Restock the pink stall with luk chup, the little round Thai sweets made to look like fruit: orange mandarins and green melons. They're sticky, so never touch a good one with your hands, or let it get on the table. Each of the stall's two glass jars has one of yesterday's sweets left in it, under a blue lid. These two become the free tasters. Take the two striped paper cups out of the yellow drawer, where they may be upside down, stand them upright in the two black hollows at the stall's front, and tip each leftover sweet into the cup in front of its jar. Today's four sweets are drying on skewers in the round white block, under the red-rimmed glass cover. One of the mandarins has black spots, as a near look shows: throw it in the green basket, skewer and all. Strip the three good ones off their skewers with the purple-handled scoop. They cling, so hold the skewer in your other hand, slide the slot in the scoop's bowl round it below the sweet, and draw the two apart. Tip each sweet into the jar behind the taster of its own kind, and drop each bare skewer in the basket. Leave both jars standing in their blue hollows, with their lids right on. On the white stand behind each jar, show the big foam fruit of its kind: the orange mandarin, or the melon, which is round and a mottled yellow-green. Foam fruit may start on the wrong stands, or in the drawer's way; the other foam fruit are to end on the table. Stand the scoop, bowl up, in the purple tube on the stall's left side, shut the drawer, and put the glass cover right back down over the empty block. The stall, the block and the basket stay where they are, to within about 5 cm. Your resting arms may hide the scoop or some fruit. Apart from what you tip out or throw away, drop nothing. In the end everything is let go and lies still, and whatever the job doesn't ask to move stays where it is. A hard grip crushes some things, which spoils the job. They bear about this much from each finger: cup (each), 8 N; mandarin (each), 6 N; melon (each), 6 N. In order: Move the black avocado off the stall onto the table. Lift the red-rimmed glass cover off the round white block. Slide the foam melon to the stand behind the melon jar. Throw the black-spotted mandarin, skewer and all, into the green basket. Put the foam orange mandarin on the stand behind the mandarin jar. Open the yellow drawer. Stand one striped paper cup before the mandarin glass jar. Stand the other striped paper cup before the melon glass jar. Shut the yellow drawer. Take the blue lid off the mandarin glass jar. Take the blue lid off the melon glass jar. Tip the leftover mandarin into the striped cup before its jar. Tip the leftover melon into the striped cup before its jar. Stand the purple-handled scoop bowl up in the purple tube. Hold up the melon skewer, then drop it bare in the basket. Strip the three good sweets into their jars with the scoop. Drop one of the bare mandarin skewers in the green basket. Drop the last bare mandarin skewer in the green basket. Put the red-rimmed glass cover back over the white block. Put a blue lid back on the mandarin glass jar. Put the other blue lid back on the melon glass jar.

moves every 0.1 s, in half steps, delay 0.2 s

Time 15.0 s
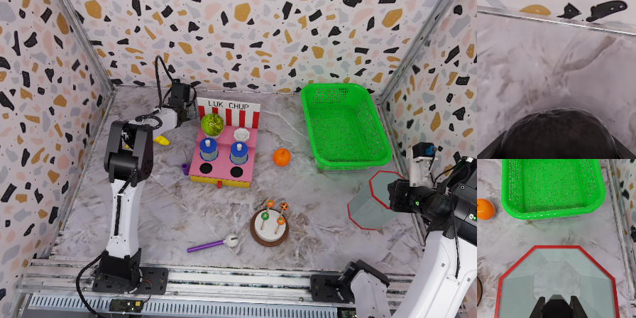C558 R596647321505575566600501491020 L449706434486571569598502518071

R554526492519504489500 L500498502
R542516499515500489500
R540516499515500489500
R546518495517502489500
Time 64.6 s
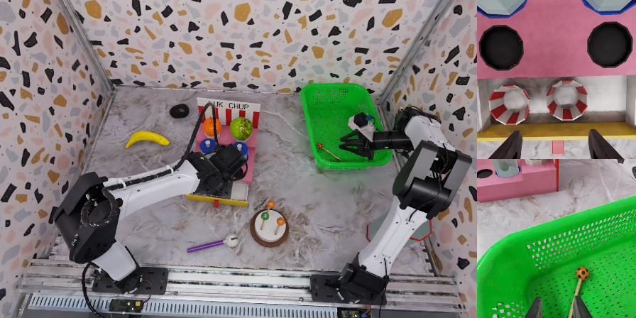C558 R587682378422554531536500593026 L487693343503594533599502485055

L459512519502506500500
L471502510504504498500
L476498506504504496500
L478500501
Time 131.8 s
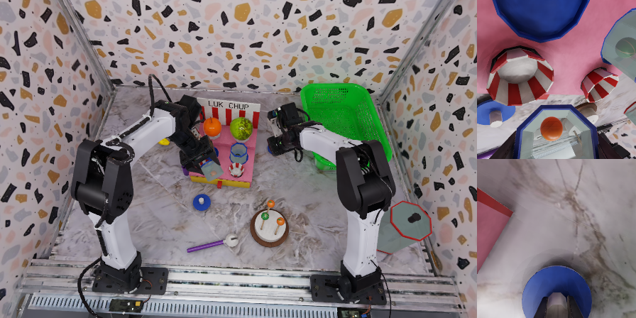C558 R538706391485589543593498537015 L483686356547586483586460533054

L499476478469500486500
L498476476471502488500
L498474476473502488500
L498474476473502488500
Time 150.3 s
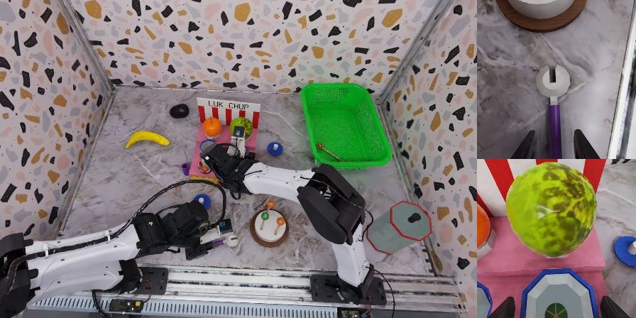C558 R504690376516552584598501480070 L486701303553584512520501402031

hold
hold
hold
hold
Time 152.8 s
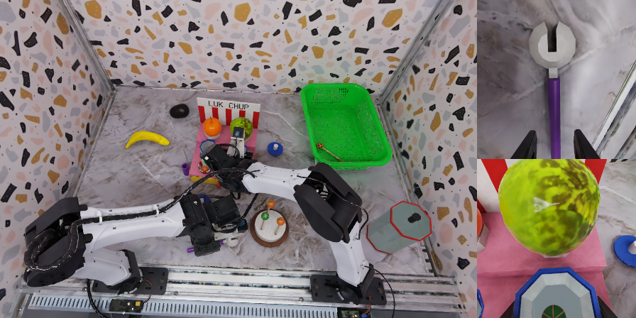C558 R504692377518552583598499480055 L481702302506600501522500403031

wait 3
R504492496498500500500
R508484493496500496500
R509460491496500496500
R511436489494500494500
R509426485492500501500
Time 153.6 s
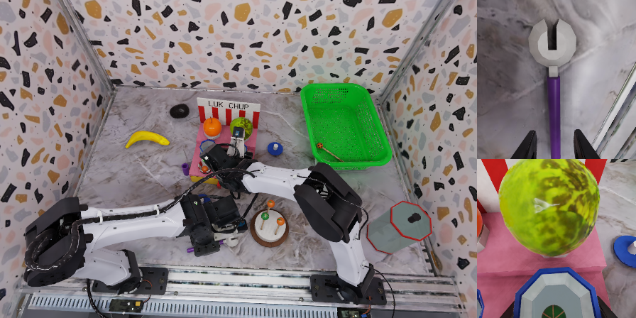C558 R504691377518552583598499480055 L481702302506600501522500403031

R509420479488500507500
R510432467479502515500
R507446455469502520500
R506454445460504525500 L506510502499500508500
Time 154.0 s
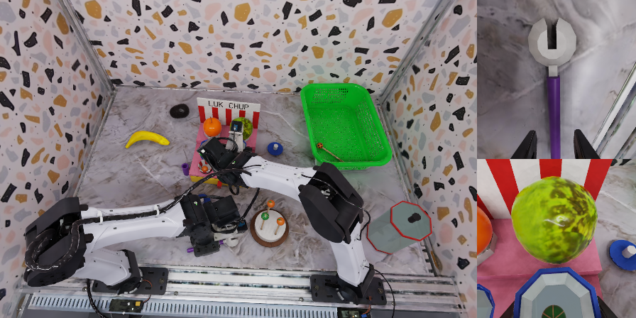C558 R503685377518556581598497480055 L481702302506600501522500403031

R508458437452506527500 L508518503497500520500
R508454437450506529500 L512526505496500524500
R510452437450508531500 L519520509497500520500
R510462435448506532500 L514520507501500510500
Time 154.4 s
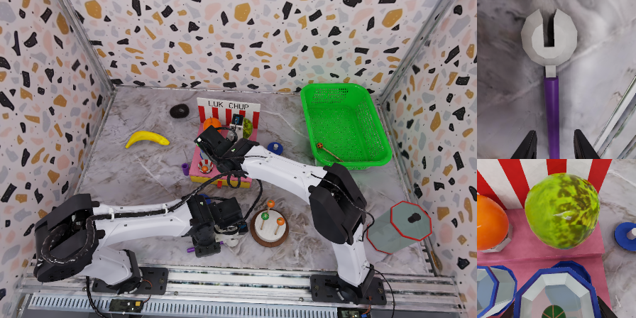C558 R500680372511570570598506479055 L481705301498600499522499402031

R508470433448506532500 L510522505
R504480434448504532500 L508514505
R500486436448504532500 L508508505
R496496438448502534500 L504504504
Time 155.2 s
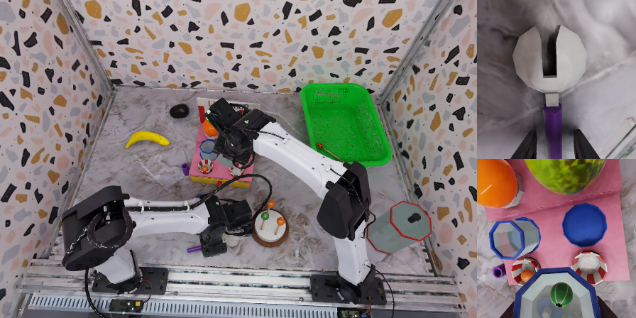C558 R496674363487592538592526469055 L483710302492600498521500402031

R490538435444500530500 L500500500500498500494
R496542434444500528500 L500500500500500500488
R498542436444502528500 L500500500500500500488
R497526450457502521500 L500500500500500500488
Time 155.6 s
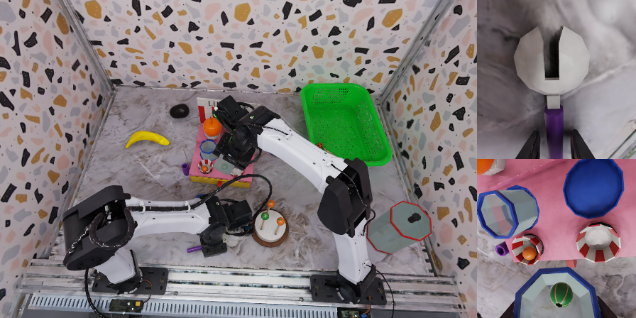C558 R494678357471595515586532461055 L483710302492600498522500402023

R499514462461500521500 L500500500500500500491
R502506470463498520500 L500500500500500500493
R508506473459498521500 L500500500500500500495
R512502475459498521500 L500500500500500500495
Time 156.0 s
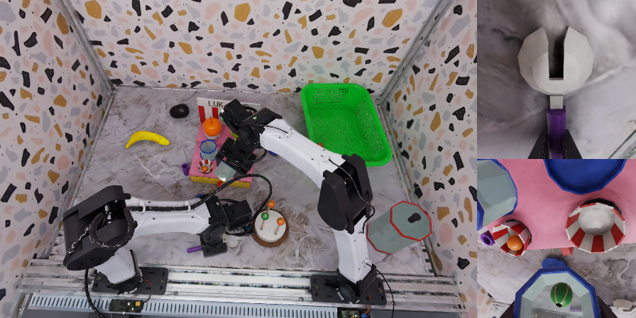C558 R493683353462592499582533454055 L483710302492600498522500402011

R510494475461496521500 L500500500500500500504
R508486475463494522500
R504484476467494520500
R506486474471496516500
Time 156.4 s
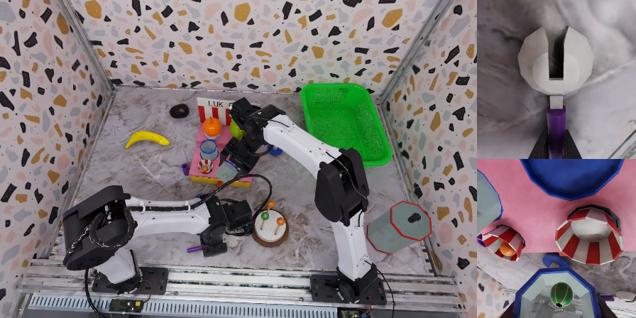C558 R495686355454588487579533448055 L483710302492600498522500402011

R506486470473496514500
R506484470473496514500
R506484472473496516500
R508484473471496516500
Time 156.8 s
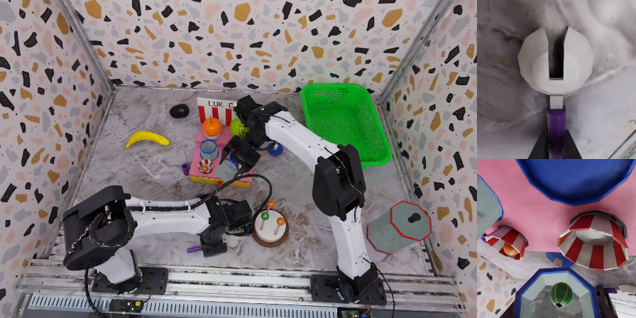C558 R495686356449583480577534446055 L483710302492600498522500402011

R508484471471496514500
R506482472471496514500
R506480470471496514500
R508480469471496516500
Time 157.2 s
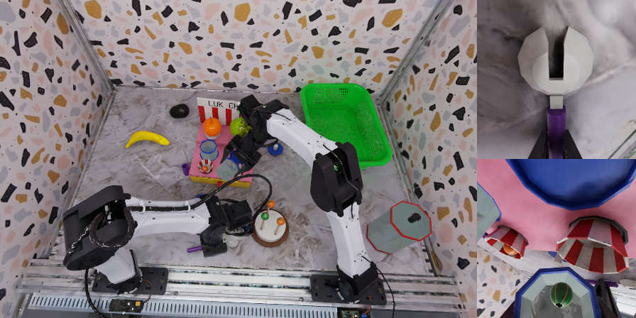C558 R495687357445579475575534444055 L483710302492600498522500402012

R508482471473498514500
R510484475473498514500
R506482476477498512500
R504480474481498509500
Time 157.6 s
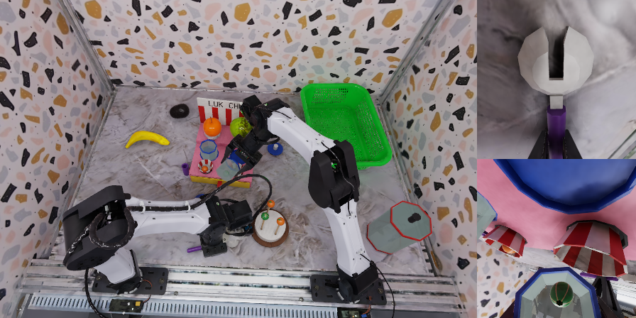C558 R496687357442576470574534442055 L483710302492600498522500402012

R504478470482498507500
R504476470482498507500
R504476472484498507500
R504478472484498505500
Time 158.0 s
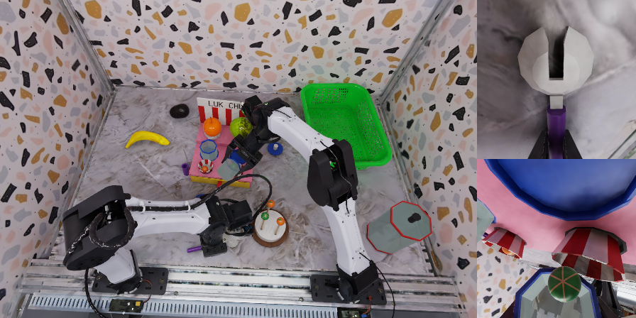C558 R496688357440573467574534441055 L483710302492600498522500402012

R504480476486500505500
R505484482490500503500
R503488490494500502500
R504490494
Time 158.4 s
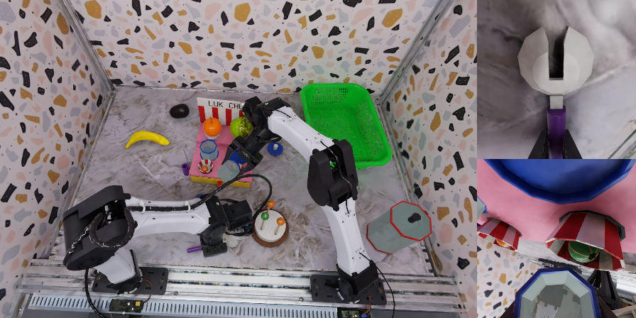C558 R496686355439570463573532440055 L483710302492600498522500402012

R502492496
R500494500
R500496500
R500496500
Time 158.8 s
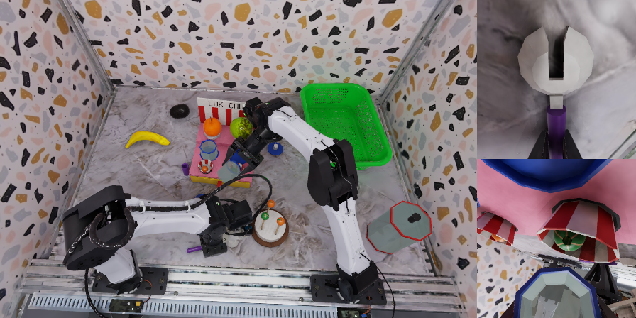C558 R496685354439569461573531439055 L483710302492600498522500402012

R500496500
R500496500
R500496500
R500496502
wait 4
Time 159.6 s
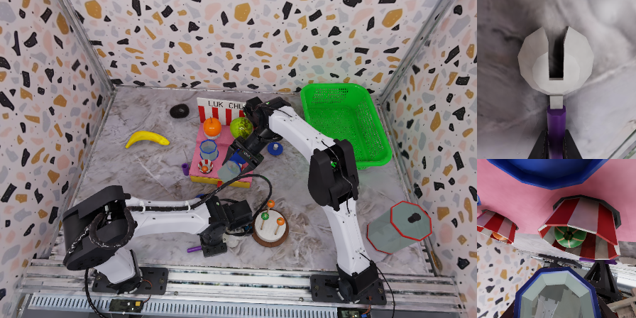C558 R497685354439569461573531439055 L483710302492600498522500402012

L490482499498500502500
L480464497498498504500
L480450497498498498500
L488438501501500488500
L499442508502498470500
L503452514503498458500
R504496500505502492500 L493464511501498452500
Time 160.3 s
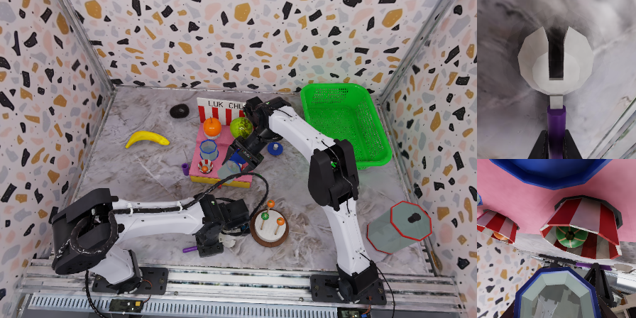C558 R496685354439569462573532440055 L480705302493600499523500403012

R506492502513504481500 L490468507501500448500
R500488504526504476500 L492466507502502444500
R496488506536506474500 L495462508502502440500
R490492501542504469500 L494462506502504440500
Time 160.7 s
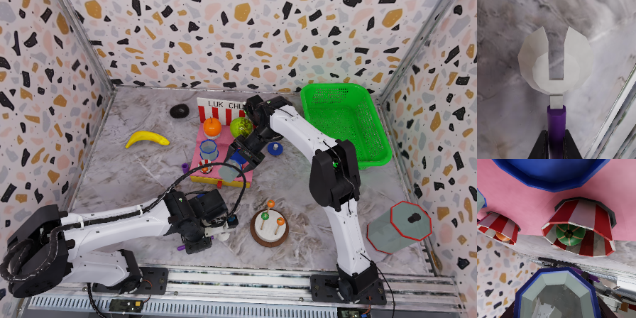C558 R498684355441573466574532440055 L476700303514599501527497404012

R490498501544504465500 L496462502502506440500
R494504506546506465500 L500460500504510440500
R501508508546506463500 L502456502506510437500
R507508518548506463500 L502452506510512435500
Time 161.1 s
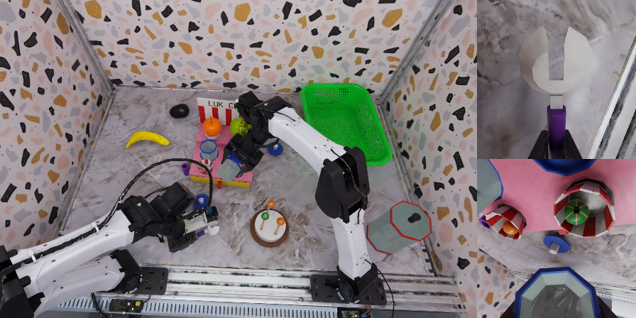C558 R496680352452586481579533447055 L471697305539592503531490405012

R512502527550506463500 L502450506514514433500
R517496541552506462500 L499450518518510437500
R521490551552504464500 L496452526520506441500
R520484561554504466500 L497446540526506440500
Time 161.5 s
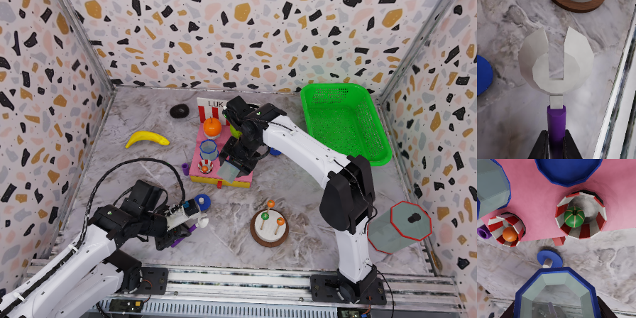C558 R496679352467594500584530455055 L467693308562578509533484407012

R516478565558504468500 L499444550530508440500
R512472565558500470500 L504438562536510441500
R508470564558498470500 L505434574542510443500
R508478554547500477500 L508438560543510453500
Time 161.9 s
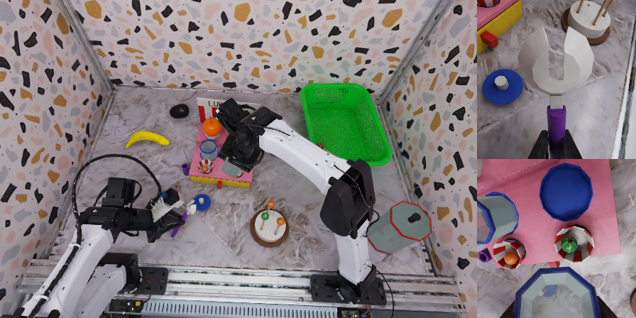C558 R499678356481596518588525460055 L463690314576563517536482409012

R509484551545500477500 L504432566547508457500
R509486549547500477500 L501426574549506457500
R507486546543500479500 L499432572544506461500
R503482550549500477500 L497436574540504465500
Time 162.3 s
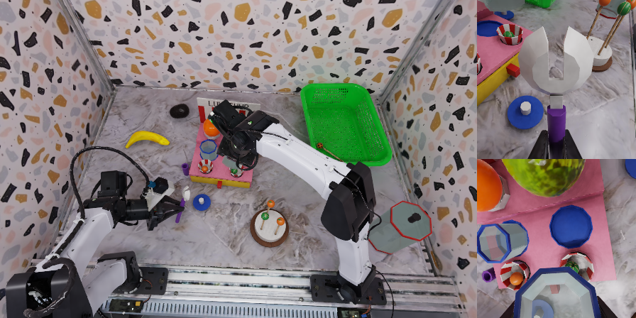C558 R501675363492591540592522467055 L463686325588542523533483407012

R504480556555500476500 L495434576538502469500
R506482560560502472500 L493436581536500472500
R506482562562502472500 L493438581534500476500
R504480562564502472500 L497438578533502480500
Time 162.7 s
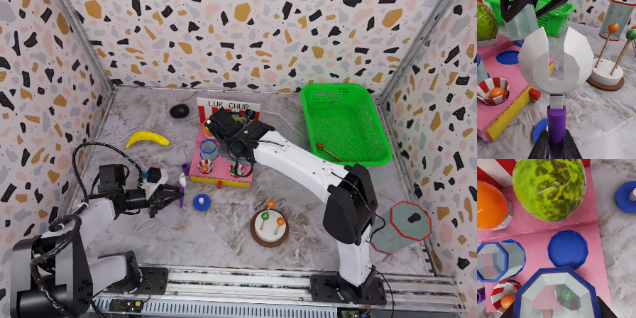C558 R502675367501584555595517473055 L462683335592527528532488406011

R506480560564502474500 L499440576531502482500
R506478554559504476500 L502442584529504484500
R501476546551504483500 L502444590529504486500
R499472538543504487500 L503446580529506490500
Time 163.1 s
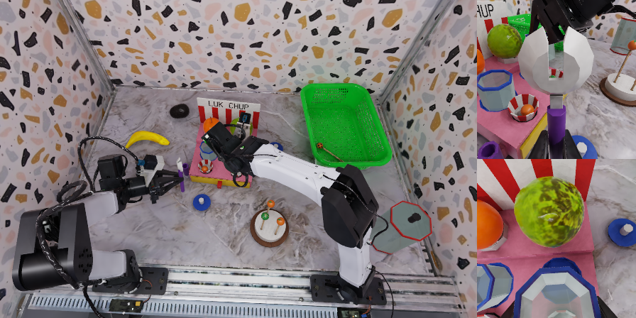C558 R504679372510569572598507479055 L461681347593518533535490407012

R496484530534504494500 L503450568530506494500
R493496522526506496500 L504456556528506496500
R493500516520506499500 L503464548524506496500
R493504514518506499500 L505470538520506499500
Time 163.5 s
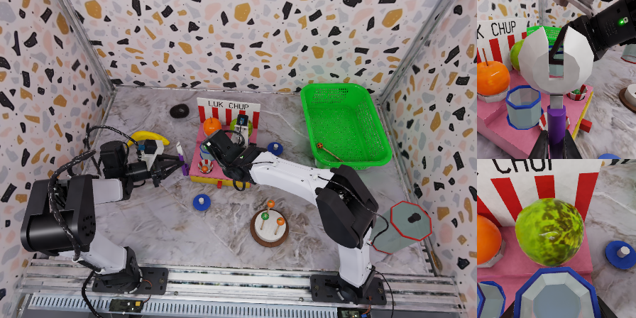C558 R505679376513558581598503482055 L461678359593512534535494407012

R495516510514506497500 L500478526516504499500
R497522508510506495500 L497482518516504499500
R497526508508506493500 L495488512512504499500
R497530508508506493500 L493490513510504499500
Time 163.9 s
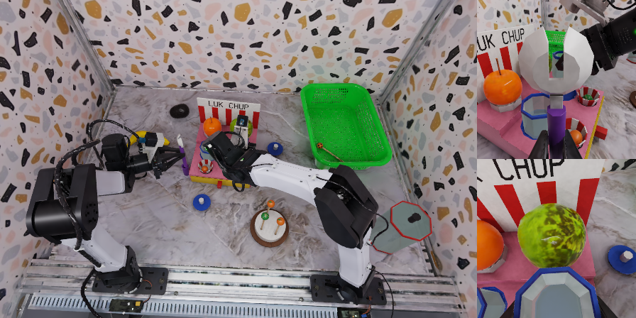C558 R504679377513555583598505482055 L462677365593511534535497406012

R496536506505504492500 L493488513512504499500
R496542506505504492500 L493490511510504499500
R496540506505504492500 L492492507510504499500
R496534506506506494500 L494486506512504499500
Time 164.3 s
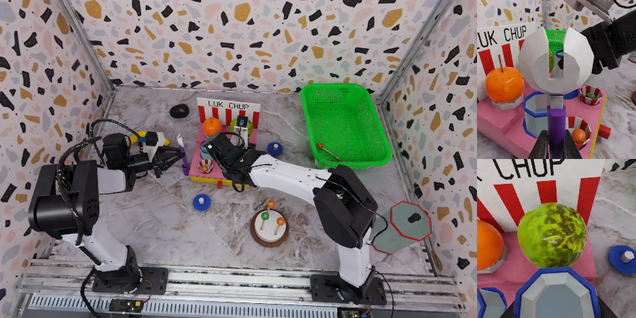C558 R504680377513554583598505482055 L461679366593511534535496406012

R496528506506506494500 L494482506514504499500
R496524506508506493500 L494480506514504499500
R496522506508506493500 L494478504514504499500
R496522506508506493500 L494478504516504499500
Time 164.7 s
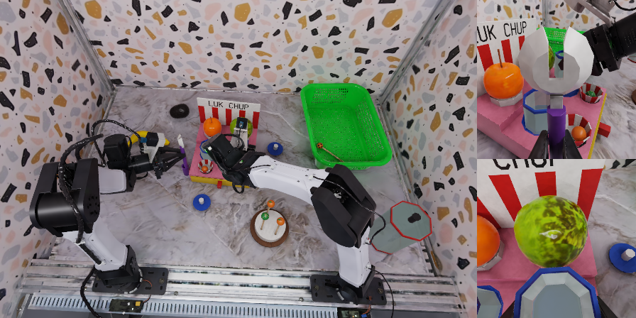C558 R505682377513555583598504482055 L461680366593511534535494406012

R498520506506504496500 L494480504514504499500
R500508504 L496486502510504499500
R502498504 L498494502
R500496502
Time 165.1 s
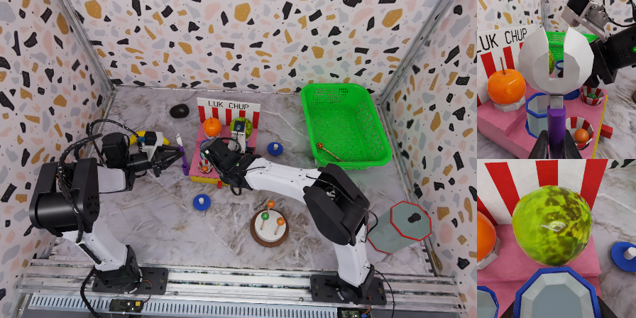C558 R504685377516553583598502481055 L461678367594509533534498406012

hold
hold
hold
hold
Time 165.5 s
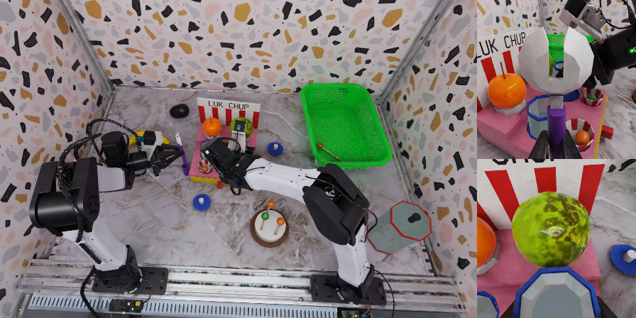C558 R504684378516551584598503479055 L461677367594508532532500405012

R498510500 L498506500
R496516502 L496510500
R496524500 L496514498
R498528500 L498516496
R500526496 L499514492
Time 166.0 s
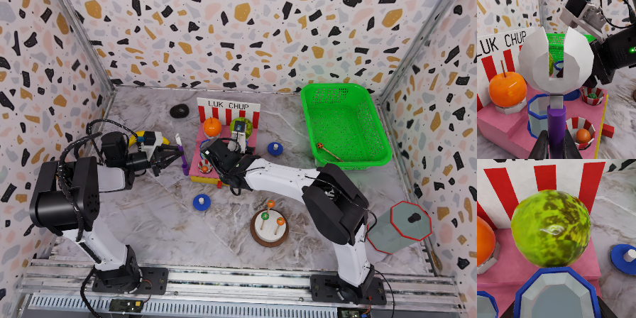C558 R504685378516551584598502479055 L460678367594508533533500406012

R500520496 L501516490
R498516496 L501518488
R498514496 L501522488
R498516496 L501524488
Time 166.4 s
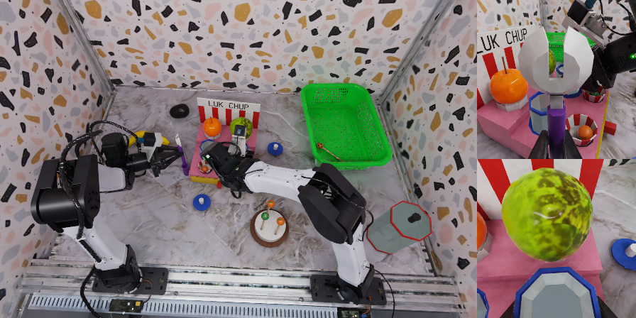C558 R505689377517552584598501480055 L460679367594508533533501406012

R500518496 L503526490
R500514498 L503526492494498500500
R500510500 L501526492492496501500
R500508500 L502526494490494501500
